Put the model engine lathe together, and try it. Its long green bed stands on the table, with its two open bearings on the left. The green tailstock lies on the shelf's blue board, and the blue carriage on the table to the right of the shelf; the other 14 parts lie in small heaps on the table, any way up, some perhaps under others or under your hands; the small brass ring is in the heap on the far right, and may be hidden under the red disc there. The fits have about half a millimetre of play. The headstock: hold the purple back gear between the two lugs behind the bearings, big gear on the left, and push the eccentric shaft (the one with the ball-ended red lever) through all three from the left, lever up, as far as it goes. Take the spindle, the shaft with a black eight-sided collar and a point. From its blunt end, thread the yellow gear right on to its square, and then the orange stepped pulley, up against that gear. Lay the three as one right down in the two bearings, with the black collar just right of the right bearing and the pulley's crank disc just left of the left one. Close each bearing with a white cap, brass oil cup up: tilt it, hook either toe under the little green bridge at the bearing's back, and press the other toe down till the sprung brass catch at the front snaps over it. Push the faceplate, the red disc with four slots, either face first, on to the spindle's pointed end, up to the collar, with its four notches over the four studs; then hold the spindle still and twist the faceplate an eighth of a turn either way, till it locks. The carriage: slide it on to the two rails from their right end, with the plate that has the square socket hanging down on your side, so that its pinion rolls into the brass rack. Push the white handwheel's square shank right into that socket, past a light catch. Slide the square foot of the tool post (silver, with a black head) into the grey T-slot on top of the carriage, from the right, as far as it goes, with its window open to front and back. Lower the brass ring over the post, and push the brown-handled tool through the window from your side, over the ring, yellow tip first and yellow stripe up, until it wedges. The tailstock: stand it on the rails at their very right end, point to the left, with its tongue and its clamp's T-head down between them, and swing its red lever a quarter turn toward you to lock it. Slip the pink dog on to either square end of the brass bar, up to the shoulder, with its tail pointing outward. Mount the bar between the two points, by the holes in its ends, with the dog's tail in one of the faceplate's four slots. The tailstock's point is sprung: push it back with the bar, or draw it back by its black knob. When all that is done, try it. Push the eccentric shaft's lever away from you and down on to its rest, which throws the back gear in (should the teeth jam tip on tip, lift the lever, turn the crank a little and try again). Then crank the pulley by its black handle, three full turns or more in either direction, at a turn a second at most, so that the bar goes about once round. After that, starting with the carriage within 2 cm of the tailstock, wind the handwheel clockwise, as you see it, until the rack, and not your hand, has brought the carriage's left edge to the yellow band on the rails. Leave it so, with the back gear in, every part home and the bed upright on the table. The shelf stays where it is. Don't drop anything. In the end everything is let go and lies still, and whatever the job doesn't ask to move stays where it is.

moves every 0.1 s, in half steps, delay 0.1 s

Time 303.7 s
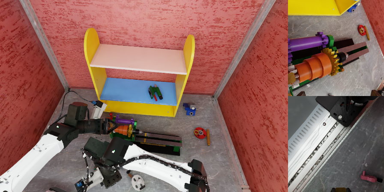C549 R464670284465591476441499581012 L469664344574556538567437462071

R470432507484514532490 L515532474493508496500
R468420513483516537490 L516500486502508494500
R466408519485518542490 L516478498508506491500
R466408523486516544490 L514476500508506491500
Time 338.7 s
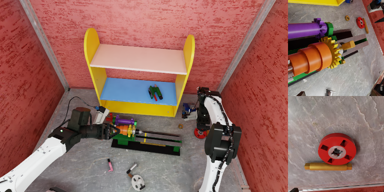C549 R593695367520598496518500598093 L471668341576555533565434461071

hold
hold
hold
hold
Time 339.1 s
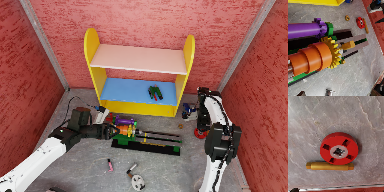C549 R593695366520598496518501598093 L471668341576555533565434461071

R505504522511498498500
R510510544519498496500
R515538540519498496500
R518566524512498496500
R519586503504500498500
R520580499501500498500
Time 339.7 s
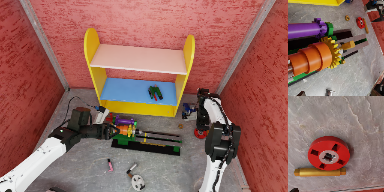C549 R594703369521598500517497598093 L471668341576555533565434461071

R516560505
R510550499500500500500
R505542492497500501500
R504540483
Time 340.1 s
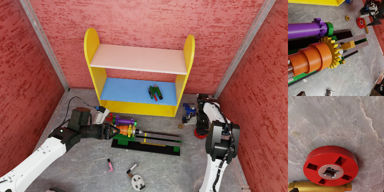C549 R596710368522598499517497598093 L471668341576555533565434461071

R503540481494502501500
R503532485
R504526493
R503528495
